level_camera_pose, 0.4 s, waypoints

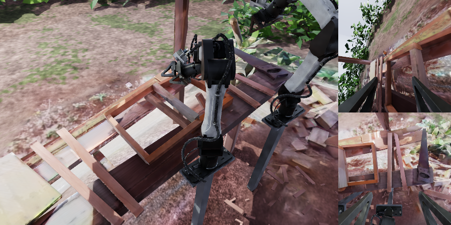R 397 502 1064, -27 89 37, 80 0 60, 94. L -6 666 913, -87 47 16, 49 78 40, 71. Camera 814, 0 69 72, 100 0 0
R599625516473589537580500560094 L499666478413547516549578540071

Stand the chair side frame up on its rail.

L529678496439577521571540558070
